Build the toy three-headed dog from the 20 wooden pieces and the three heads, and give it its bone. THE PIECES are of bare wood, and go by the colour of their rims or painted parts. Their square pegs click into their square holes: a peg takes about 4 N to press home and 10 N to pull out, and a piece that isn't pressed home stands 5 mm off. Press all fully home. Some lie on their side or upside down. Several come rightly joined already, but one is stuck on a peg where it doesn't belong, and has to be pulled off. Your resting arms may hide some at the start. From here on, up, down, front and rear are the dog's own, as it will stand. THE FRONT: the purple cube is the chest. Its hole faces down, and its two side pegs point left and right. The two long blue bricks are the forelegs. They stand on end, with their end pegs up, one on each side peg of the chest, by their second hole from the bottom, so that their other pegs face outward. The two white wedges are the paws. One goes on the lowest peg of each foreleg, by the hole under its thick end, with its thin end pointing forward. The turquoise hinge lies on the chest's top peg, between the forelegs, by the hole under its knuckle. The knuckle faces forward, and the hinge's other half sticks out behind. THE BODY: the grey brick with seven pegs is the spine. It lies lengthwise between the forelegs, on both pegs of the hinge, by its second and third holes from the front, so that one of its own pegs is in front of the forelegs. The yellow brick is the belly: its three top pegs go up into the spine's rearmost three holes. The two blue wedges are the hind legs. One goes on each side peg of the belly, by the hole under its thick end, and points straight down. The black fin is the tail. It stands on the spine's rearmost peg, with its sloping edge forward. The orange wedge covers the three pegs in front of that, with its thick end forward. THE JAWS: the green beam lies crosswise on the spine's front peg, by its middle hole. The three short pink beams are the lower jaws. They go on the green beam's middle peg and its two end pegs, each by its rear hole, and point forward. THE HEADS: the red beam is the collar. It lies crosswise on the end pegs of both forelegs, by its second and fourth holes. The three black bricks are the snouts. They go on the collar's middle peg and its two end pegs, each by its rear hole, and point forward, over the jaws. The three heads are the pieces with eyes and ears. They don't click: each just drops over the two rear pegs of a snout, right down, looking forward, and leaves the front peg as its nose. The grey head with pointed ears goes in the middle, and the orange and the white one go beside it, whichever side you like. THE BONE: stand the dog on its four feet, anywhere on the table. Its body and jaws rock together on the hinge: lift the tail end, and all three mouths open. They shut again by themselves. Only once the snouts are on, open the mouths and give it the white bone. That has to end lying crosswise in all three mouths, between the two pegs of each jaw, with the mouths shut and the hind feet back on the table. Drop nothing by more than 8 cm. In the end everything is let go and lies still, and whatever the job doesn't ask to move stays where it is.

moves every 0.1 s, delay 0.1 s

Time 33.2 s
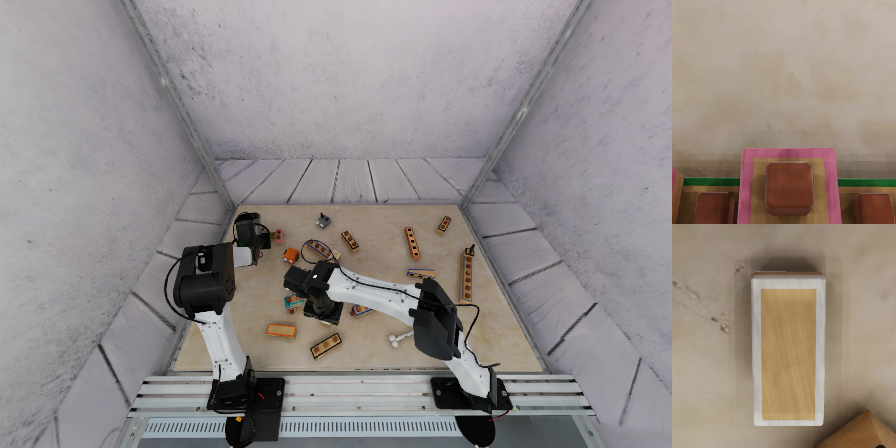C549 R491679307500600500596500472057 L421685394494558581600499508031

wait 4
L502503500500502500490
L503506500499503500490
L503509499498503500490
L503511499498502500490
L503514498497502500490
L502517498497502500490
L503517498497502500490
L503517498497502500490
L502516499499502501490
L501516500500501501490
L501515500
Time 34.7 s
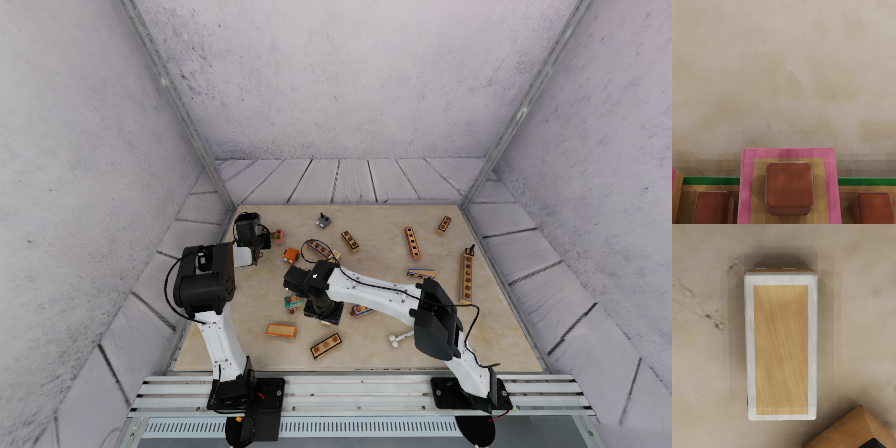C549 R491678307500600500596500472057 L421686394494558581600499508031

L501513500
L501508501
L501508501
L501508501
L501508500
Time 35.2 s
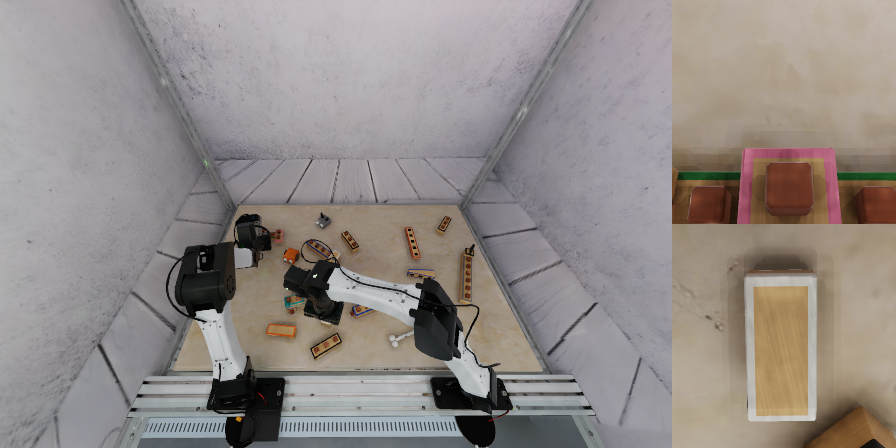C549 R491678307500600500596500472057 L421687394494557582600499508031

L501507499
L501507498
L501506498
L500506497
L500506497
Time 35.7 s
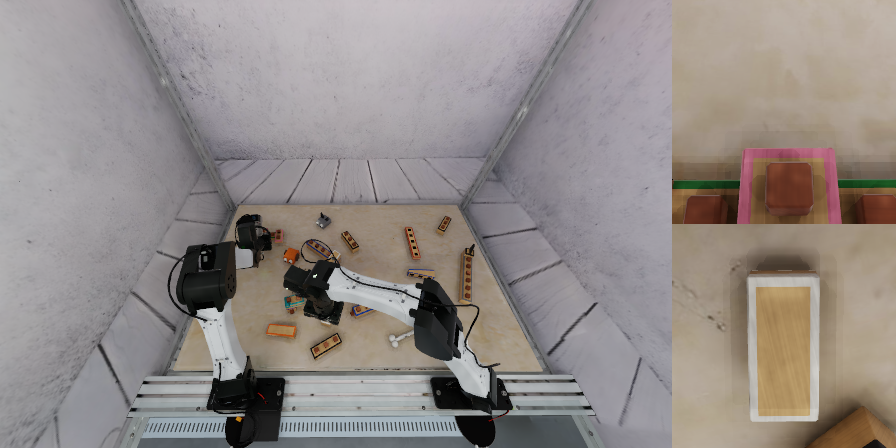C549 R491678307500600500596500472057 L421688394494556583600500508031

L500506497
L500506497
L500506497
L500505497
L500505497
L498501497497499499490
L495497496496499499490
L497498496496500498490
L500499496497501498490
L496500496497499500490
L490501495497495502490
L499501496498500499490
L509502497498506495490
L499503496497500499490
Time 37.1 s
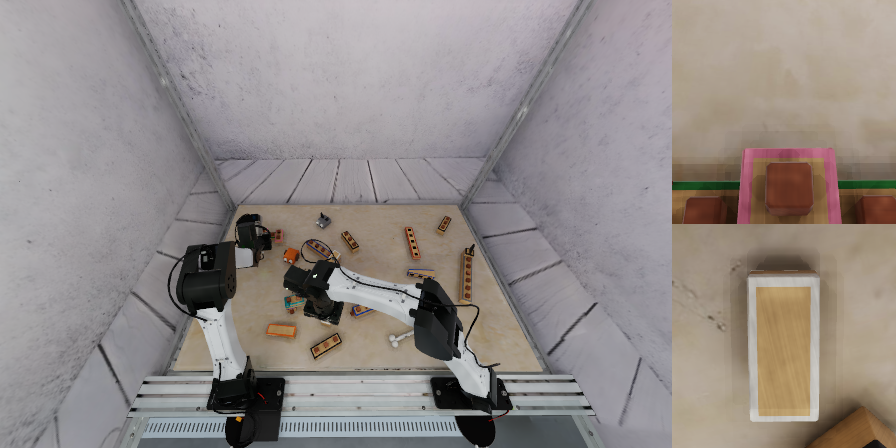C549 R491678307500600500596500472057 L421688394494557582600500507031

L487505494496494503490
L497505495497498500490
L508506496497504496490
L499507495497499499490
L486507494496493503490
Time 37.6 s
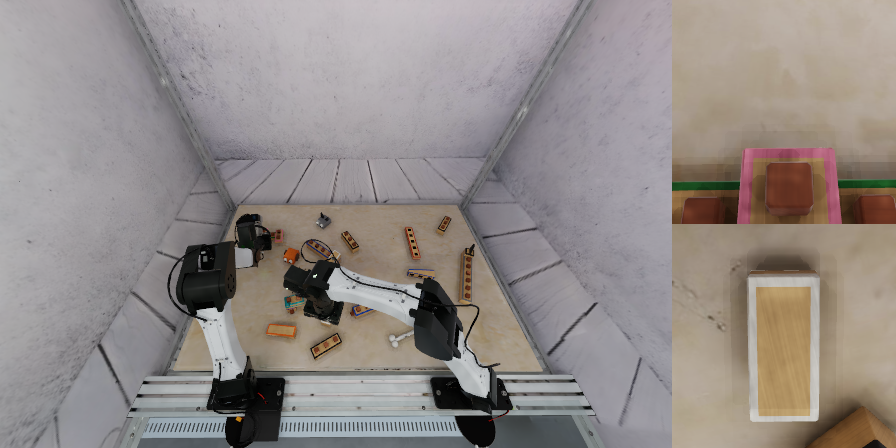C549 R491678307500600500596500472057 L422688394495557582600500507031

L496508495497498500490
L508508496497504496490
L509508496497505495490
L500508494497500499490
L492509493497496502490
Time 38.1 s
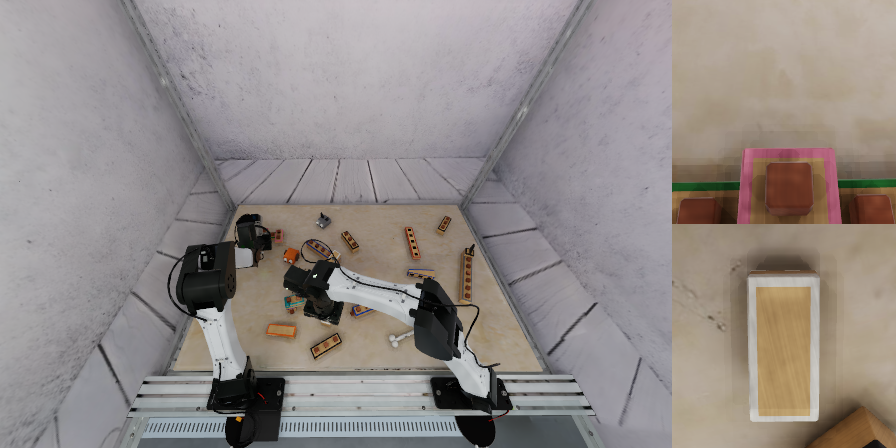C549 R491678307500600500596500472057 L422688394495557582600499506031

L487510493496493503490
L491510493497496501490
L497510494497498500490
L502510494497501498490
L504510494497502497490
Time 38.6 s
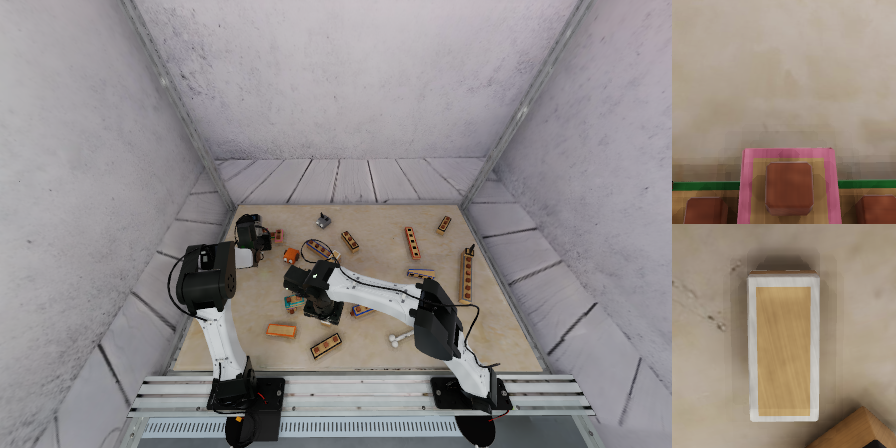C549 R491678307500600500596500472057 L421688394494556583600500507031

L503507495498500499490
L504504496498500500490
L503504496
L501504496
L501504496
L501504496
L501504496
L501504496
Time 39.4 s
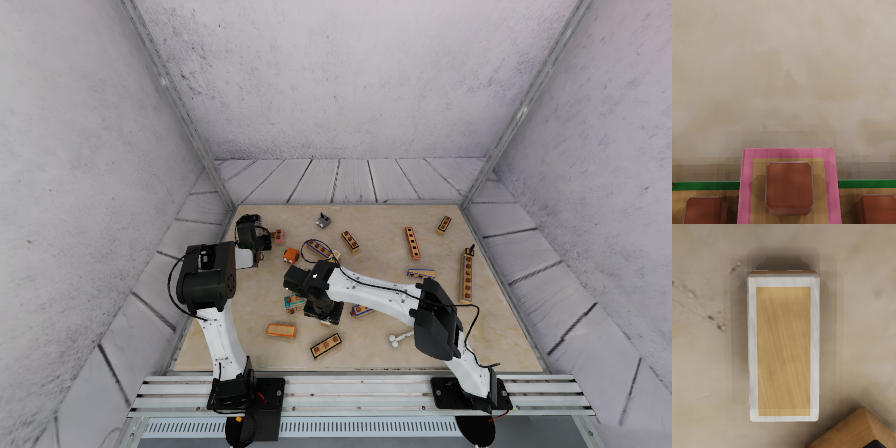C549 R491678307500600500596500472057 L421688394494556583600500507031

L501504496
L501503497
L500502497
L500502497
L500502497
L500502497
L500502498
L500502498
L500502498
L500502499
L500502499
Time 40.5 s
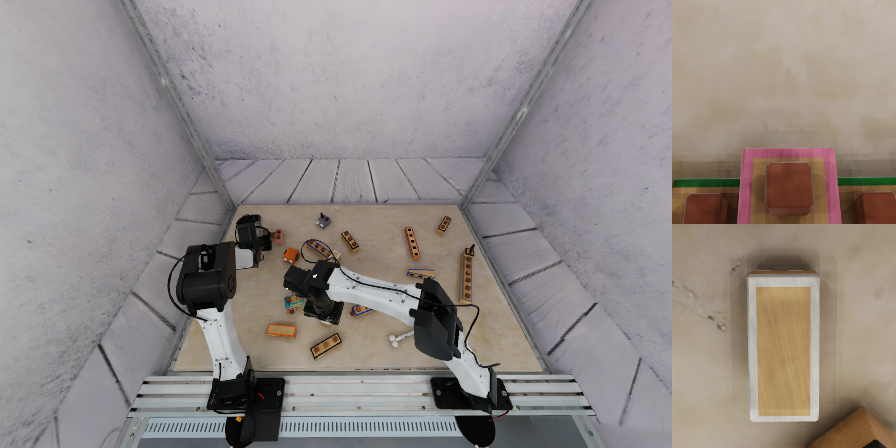C549 R491678307500600500596500472057 L421688394494556583600500507031

L500502499
L500502499
L500502499
hold
L499496504503500500490
L499496504503500500490
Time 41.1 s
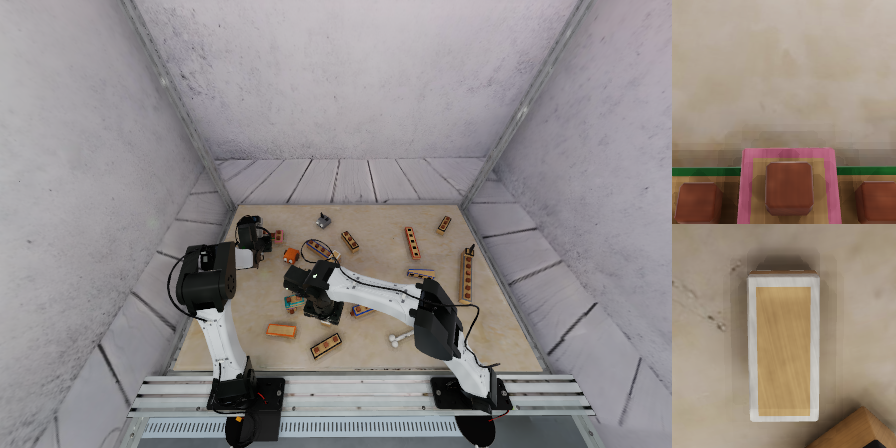C549 R491678307500600500596500472057 L422689393494559581600500507031

R501506501 L499509501501500500490
R501512502 L500523498498499500490
R501516503 L500536494496499499490
R499517504501501501500 L500544492494499499490
R497520504 L500548489491499499490
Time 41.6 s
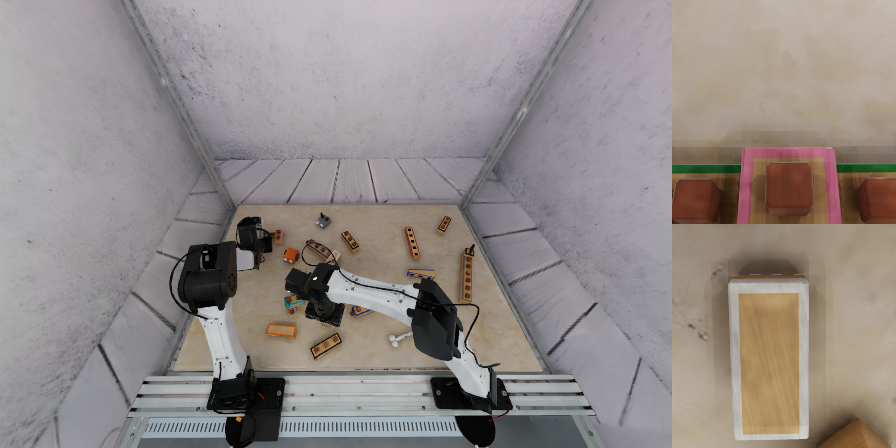C549 R492682306501600499596499472057 L422690394494556583600500507031

R496523504 L501553484488500499490
R495524504 L501552482486500499490
R495525504 L501552480485499498490
R496520504 L501540482486500499490
R497515504 L501531484487500499490
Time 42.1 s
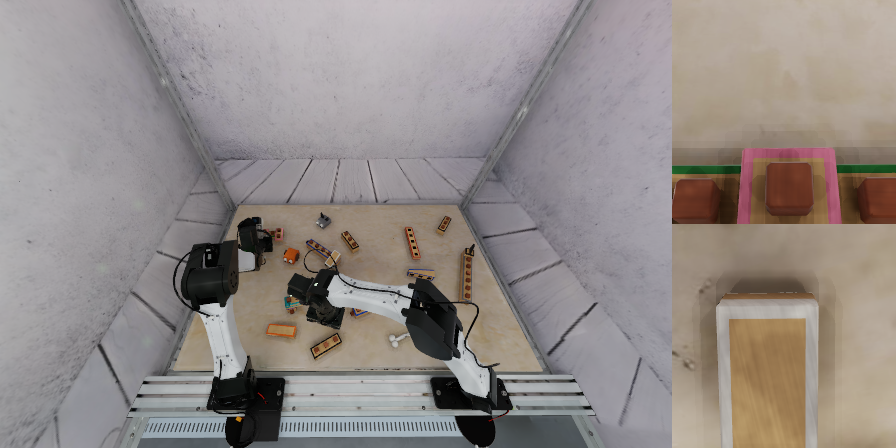C549 R492689306500600500596500472057 L422691396494552585600500507031

R498510503 L501524486489500499490
R498507503 L501524486489500499490
R500507502 L501518488490500499490
R500507502 L501514489491500499490
R501507502 L501510490491500499490
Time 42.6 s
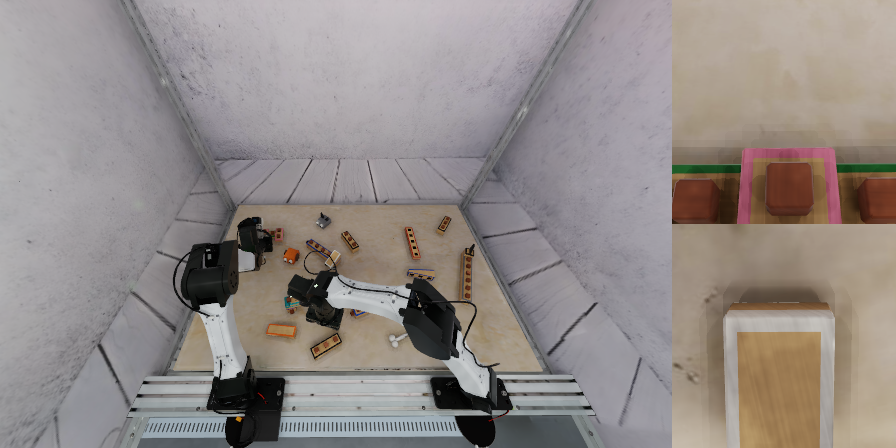C549 R491691307499600500596501472057 L422691396494552585600500507031

R501505502 L501507491492500499490
R500501502 L501504492493500499490
L500502494495500499490
L500499496496500500490
L500496498
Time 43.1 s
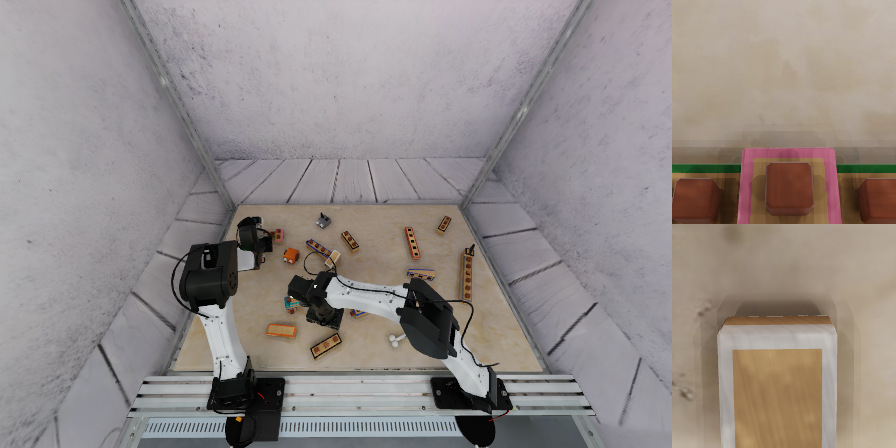C549 R491692307500600500596500472057 L422691395494555583600500507031

L500496498
L500496498
L500496499
L500496499
L500496499
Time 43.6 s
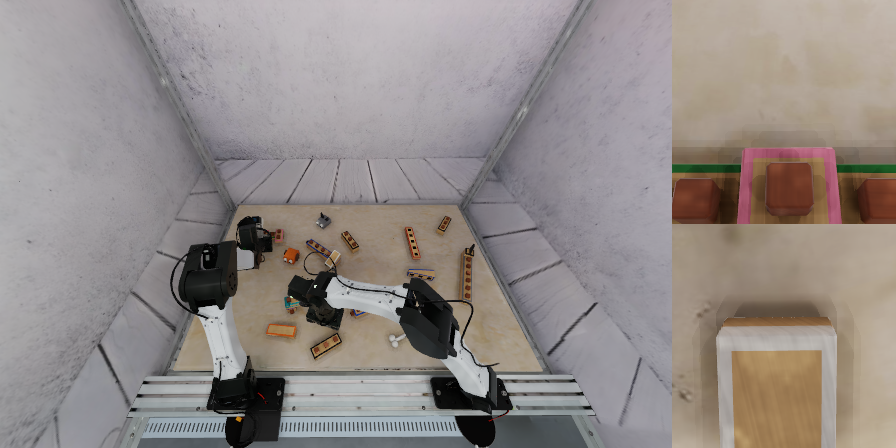C549 R491692307500600500596500472057 L422690394494556582600500507031

L500496499
L500496500
L500497501
L499497502
L499497502
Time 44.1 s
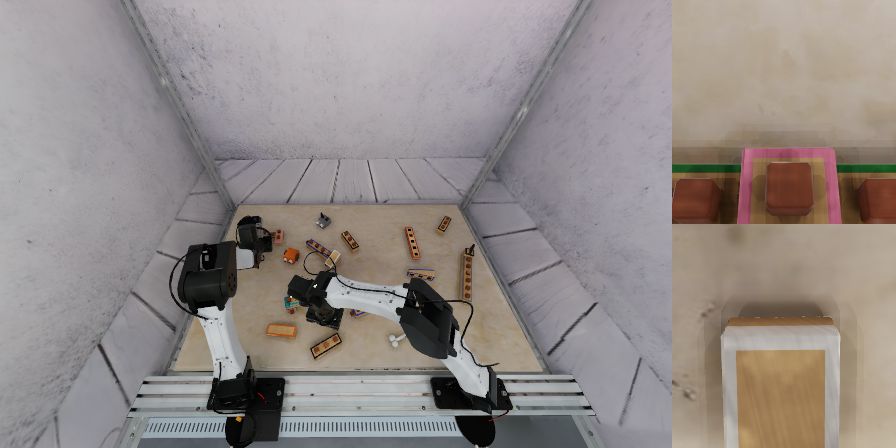C549 R491692307500600500596500472057 L422690394494558581600500507031

L499497502
L500497502
L499497502
L499497501
R501500499500500500460 L500497501502500500527
R501500500500500500460 L500497501502500500527
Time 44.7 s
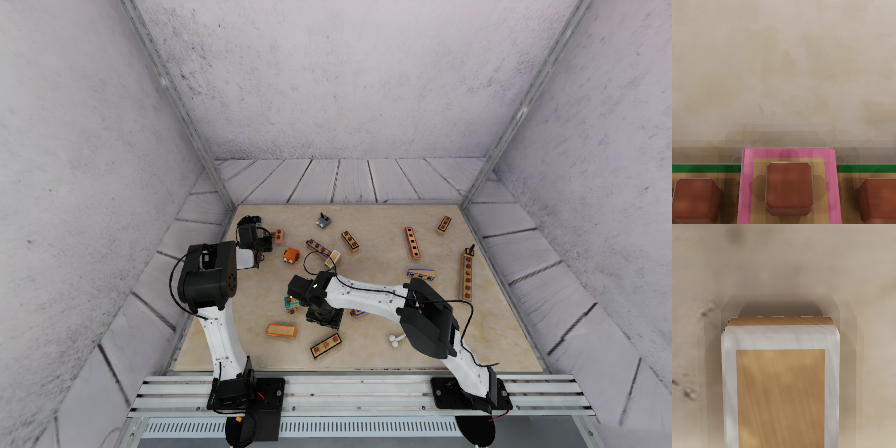C549 R491692307500600500596500472039 L422691393494559581600500507033

R501501500500500500461 L499497502502500500524
R500500500500500500470 L498486510507500501500
R500500500500500500470 L498484512509500501500
R500500499500500500470 L498484512508500501500
R501489500 L497478502508500501500
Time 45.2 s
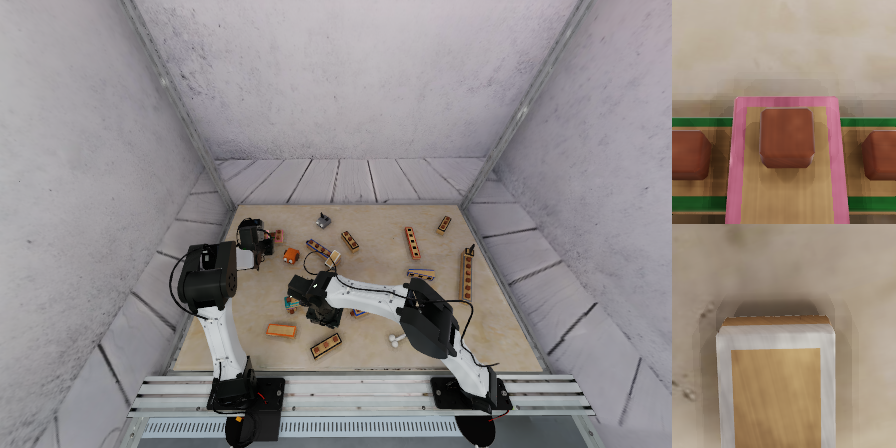C549 R491692307500600500596500472031 L422694391495563578600499507057

R502478500500499500490 L496473491506499501500
R515464504500495500490 L495466478502502502500
R526452508500490501490 L495456473500504504500
R538452510500487501490 L492460475496508505500
R543455510501484502490 L489474475491510507500
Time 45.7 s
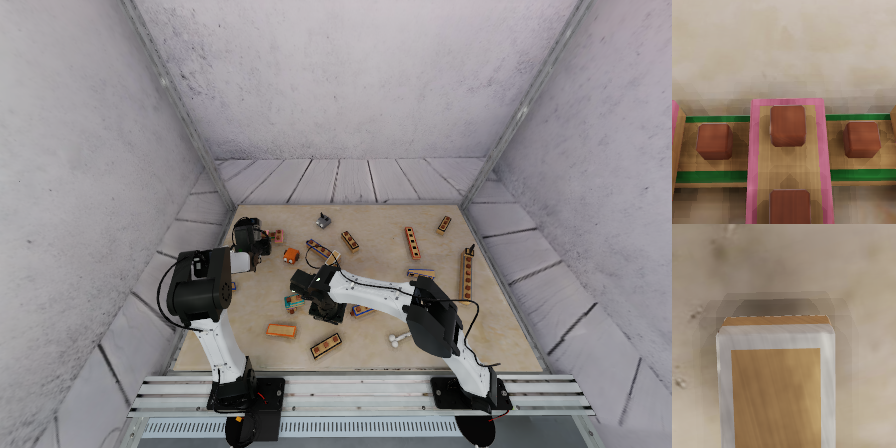C549 R497683310501600500597499476031 L421681385495560580600502505057

R541467507500483501490 L491491475486512506500
R540476506500481500490 L493498475483513507500
R539480507500480501490 L493493477484514507500
R539480507501481501490 L494487478487514507500
R539479508501480502490 L493486478487514507500
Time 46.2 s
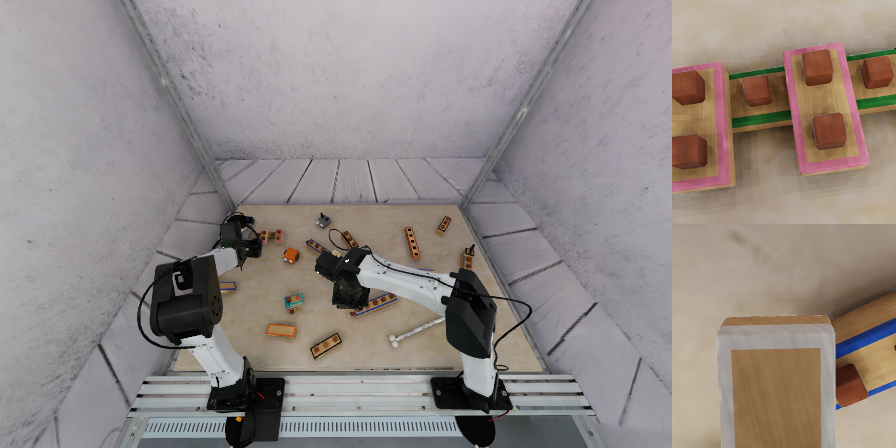C549 R512676314502600499600498491031 L417680378498572570599510493057

R539480509501479503490 L493487476487515507500
R538483508501480502490 L493488477487514506500
R539487508501479502490 L493489475486514506500
R539488508501479502490 L493488475486514506500
R537490508501479503490 L494488476487514506500
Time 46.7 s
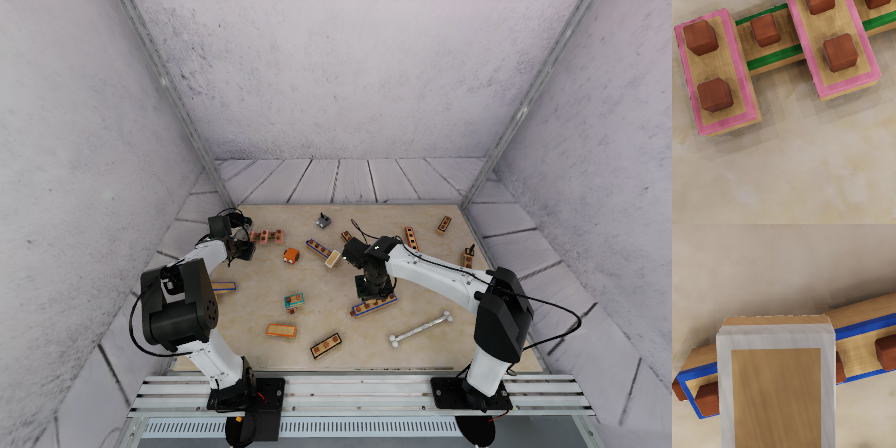C549 R529672319502600499599498510031 L413677371500582557596516477057

R533501508502480503490 L493488474486515506500
R529512507502480504490 L491489471485515506500
R521516506502483504490 L492490474486513506500
R507508507503487505490 L490492470484514507500
R496498508505491506490 L489494466481516508500
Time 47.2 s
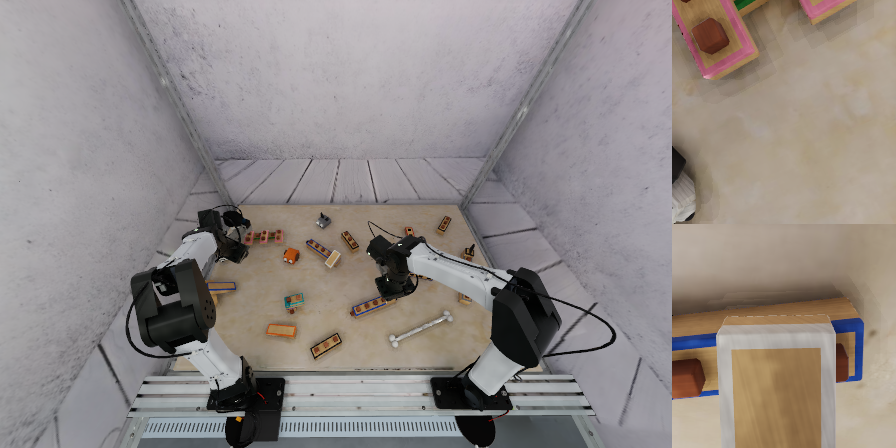C549 R545677321504600495596497529031 L409673363501591542589519458057

R491494506505494506490 L486494463479517509500
R492494503504496505490 L484497461478517509500
R493493501503497505490 L485502458476518509500
R494493501503498504490 L485506457474518509500
R495494500503498504490 L484506456473518509500
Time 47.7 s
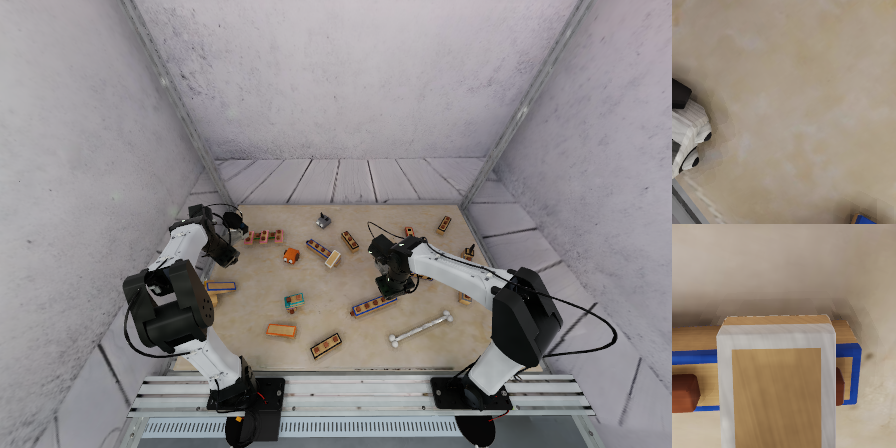C549 R544677323502600498595499533031 L403669354495596526578520440057

R496496499502499503490 L483504457474518510500
R498499499 L488503466480513507500
L489503468481512506500
L489502471482511505500
L489502472483511505500
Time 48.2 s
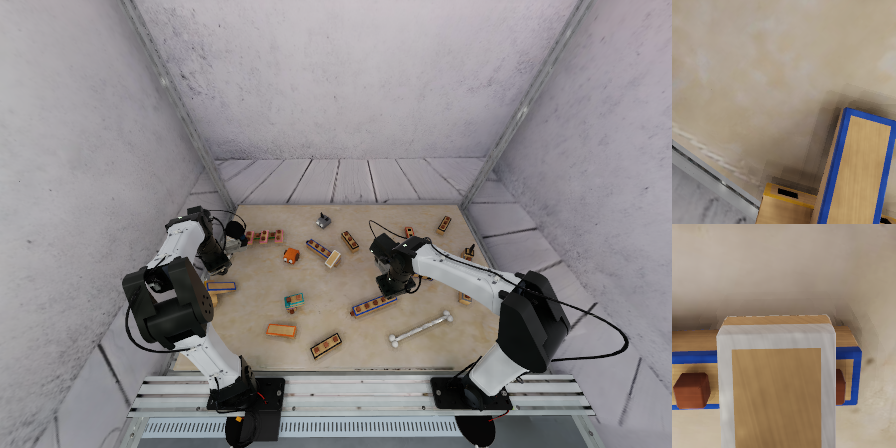C549 R543675323499600501594500533031 L398670345486599507563514424057

L492502477486508503500
L493502478487507502500
L494503479488506502500
L495504480488505502500
L495504480488505501500
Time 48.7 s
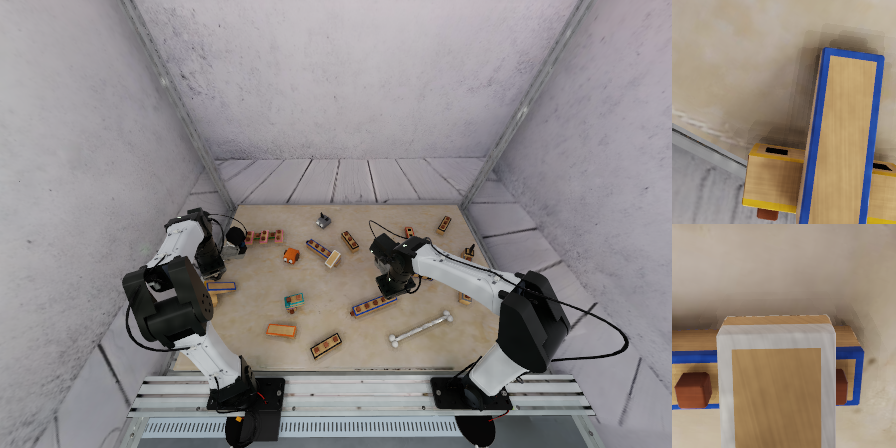C549 R543675323499600501594501533031 L395670340480598498555509417057

L496505479488505501500
L496506478487505501500
L497506479488504500500
L499507481489503499500
L501507482491501498500
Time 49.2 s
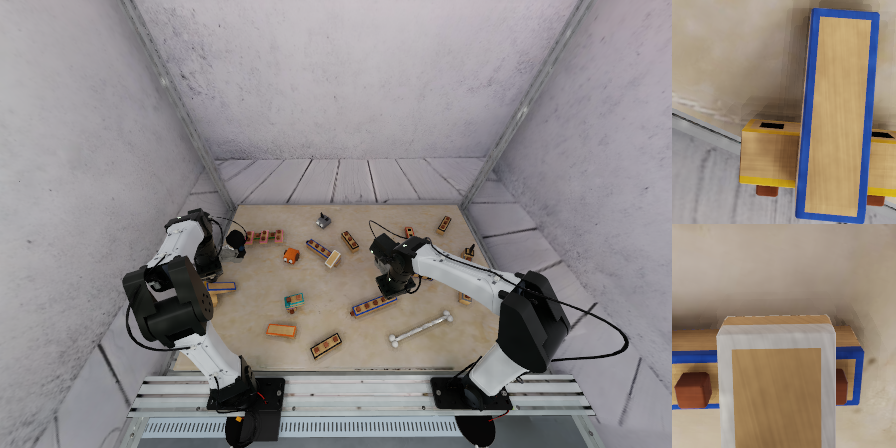C549 R543675323499600501594501533031 L392669338475597493550507414057

L502507483492500497500
L502507484492500497500
L502506485492500497500
L502505487493500497500
L502504490495500498500
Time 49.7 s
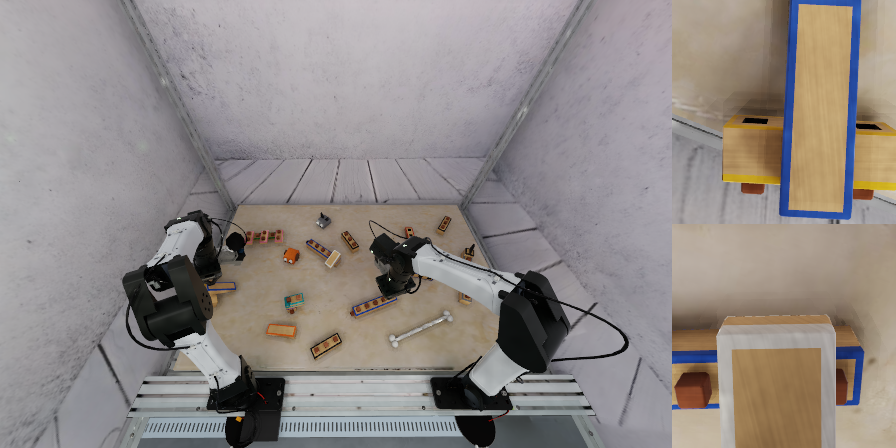C549 R543675323499600501594501533031 L392670336476596489549503413057

L502501495
L501500498
hold
hold
hold
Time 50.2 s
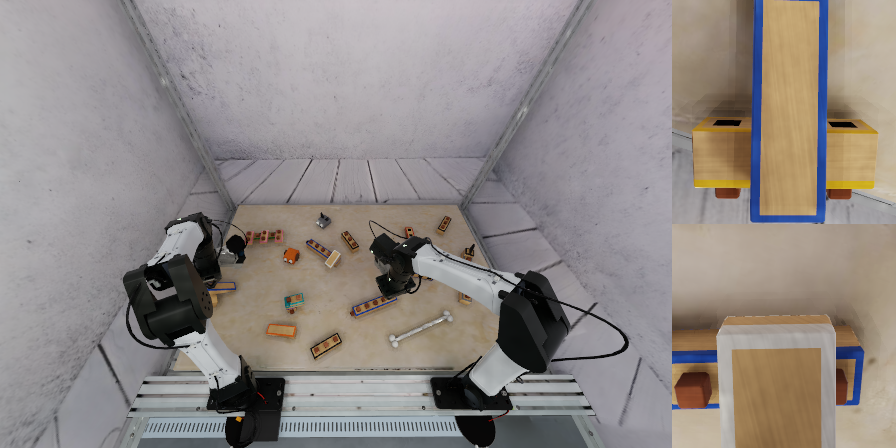C549 R543676323499600501594500533031 L393671334477596486549499413057

hold
R505503502
R509505504500499499490
R511506505
R509504507
R507504507
R504505506
R505506506
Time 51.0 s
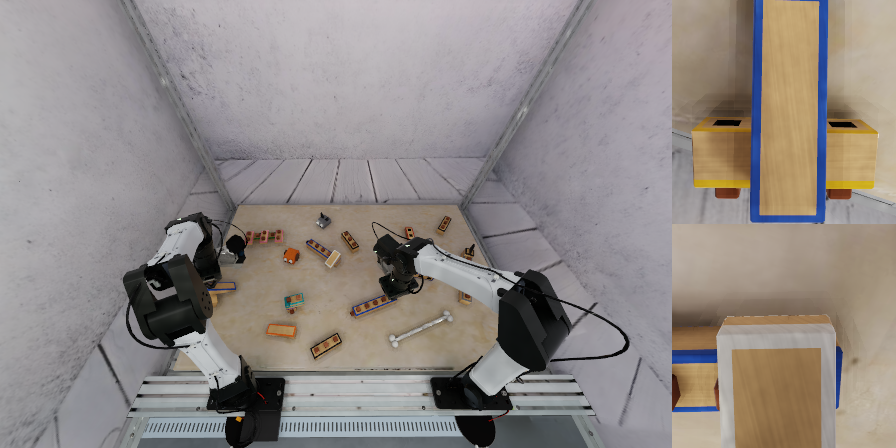C549 R546678323500600499594500534031 L393671334477596486549499413057

R505507506
R505506507501499500490
R503504506
R501502505
R500502504
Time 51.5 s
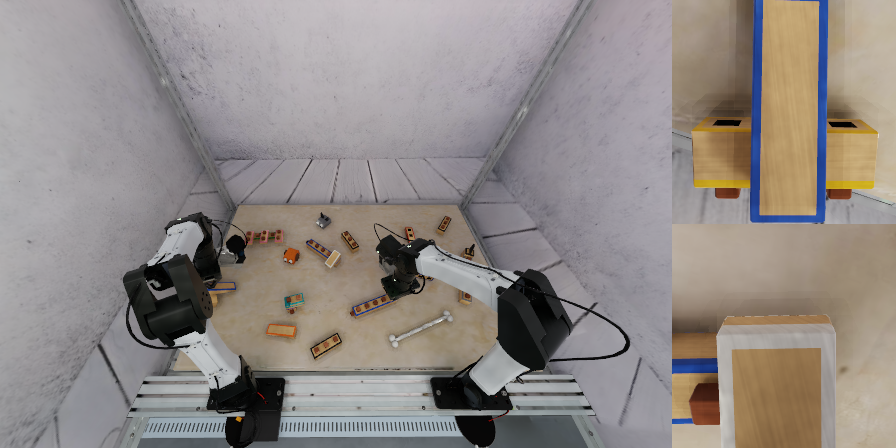C549 R548680324500600500594500535031 L393671334477596486549499413057

R500502504
R500502503
R501502502
R500502502
hold
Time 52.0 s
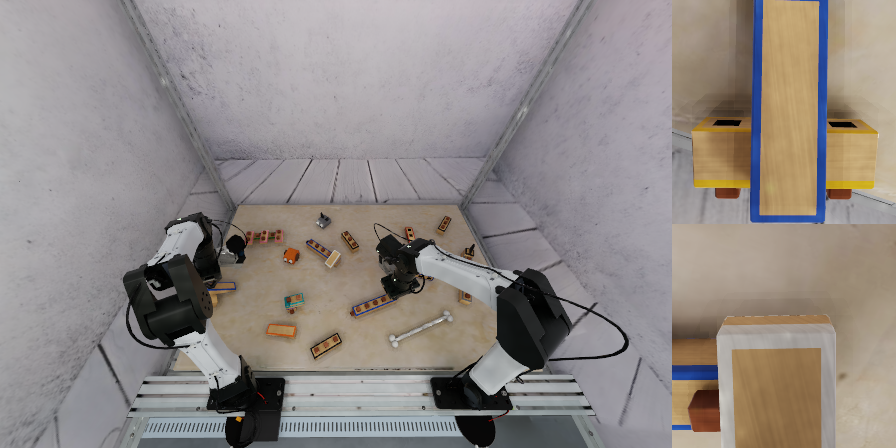C549 R548680325500600500594500535031 L393671334477596486549499413057

hold
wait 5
R500502500
R500506499500499499490
R496507496499499501490
R493508492496499503490
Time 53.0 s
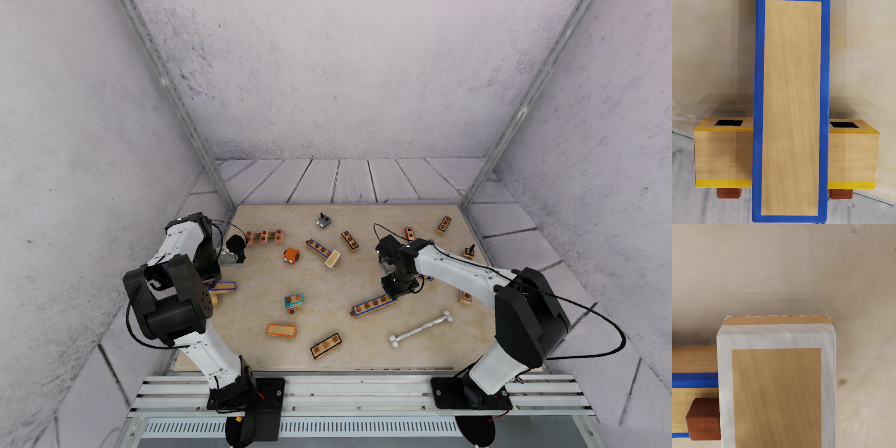C549 R548681325500600500594500535031 L393671334477596486549499413057

R500507496499499499490
R508506500502500495490
R501506495499500500490
R492506489495500505490
R500506494498499500490
R510506500502499494490
R501507494499499499490
R491507488495499505490
R500507493498499500490
R509507498501500495490
R510507499501500494490
R503508494499500498490
R499508492497499501490
R496508490496499503490
R495508489495500504490
R498508491497499501490
R500508492498499500490
R503509494499499498490
R506509496500500497490
R504508496499500499490
R504508497499501500490
R503508497
R503508497
R503508497
R503508497
R503508497
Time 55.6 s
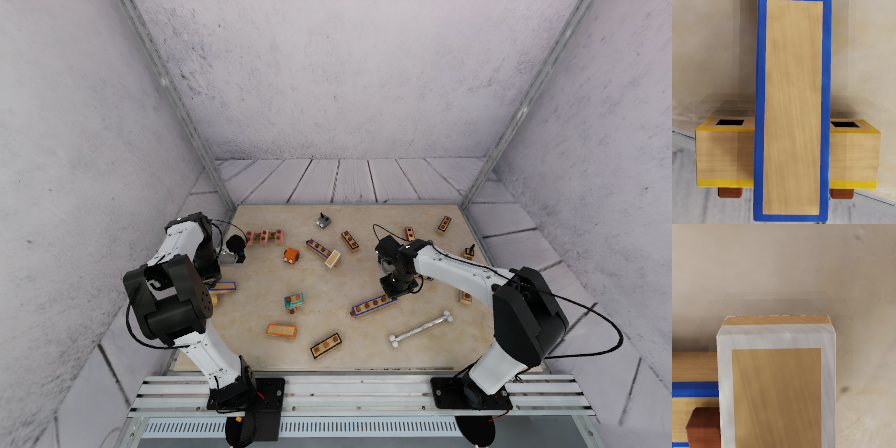C549 R548681326500600501594500535031 L393671334477596486549499413057

R503508497
R503508497
R503508497
R503508497
R503508497
R503508497
R503508497
R503508497
R503501496
R503495496497500499490
R505497497498500498490
R506498499499500497490
R500499496497499500490
R494500492495499503490
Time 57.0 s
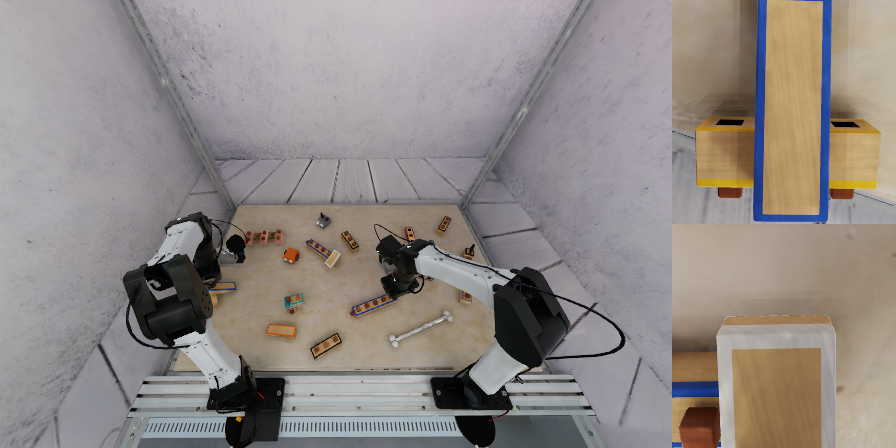C549 R548681326500600501594500535031 L393671334477596486549499413057

R501500497498499499490
R509501502502500494490
R501502497498500499490
R491503491494500505490
R499503496498500500490
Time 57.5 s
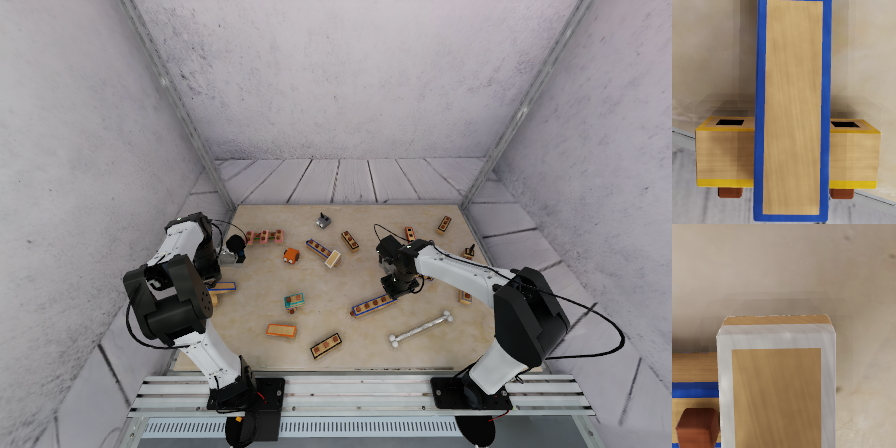C549 R548681326500600501594500535031 L393671334477596486549499413057

R509503502501500494490
R501504497498500499490
R491505491495499505490
R500505496498500499490
R508506501501500494490
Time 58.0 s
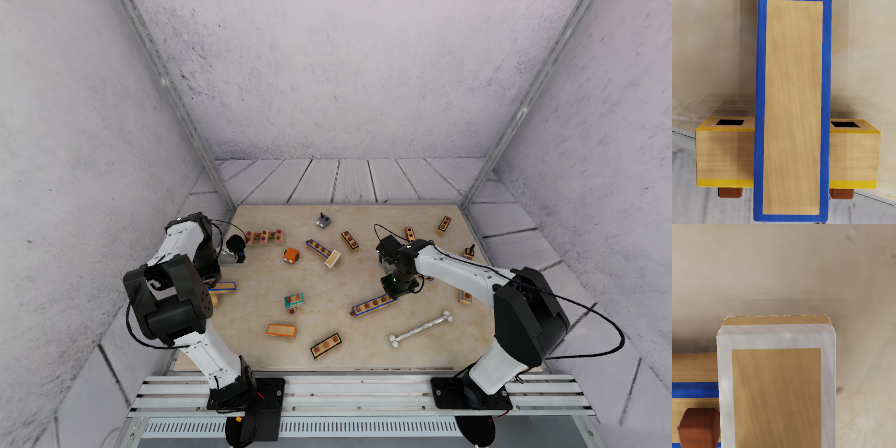C549 R548681326500600501594500535031 L393671334477596486549499413057

R509506501502500493490
R502506497499499498490
R498507494497499501490
R494507491495499503490
R494507490495500503490
R498507492496500501490
R500508494497500499490
R503508495498499498490
R506508497499500496490
R505508497499500497490
R503508496499500499490
R501508497499500500490
R501508496
R501508496
R501508496
R501508497
R501508497
R501508497
R501508497
R501508497
R501508497
R501508496
R501508497
R501508497
R501508497
R500501495
R498494494
R498493494
R498492495
R499493496
R499493496
R498493497
